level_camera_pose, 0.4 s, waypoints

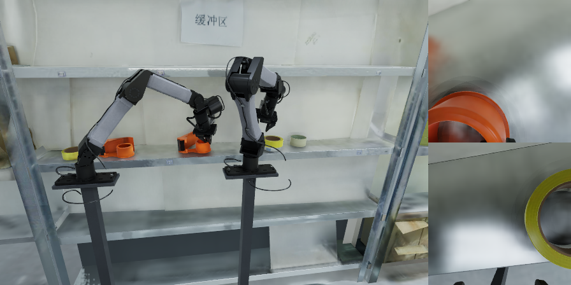R 225 311 1091, -11 89 44, 99 14 -2, 51. L -26 379 1088, 18 88 43, 95 -5 -30, 13. Camera 435, 0 33 94, 100 0 0
R556578523489589544599514498051 L494595522518588543595495470013

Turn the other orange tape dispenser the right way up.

R561581527496590543600504500052 L490597521512590541596501471001
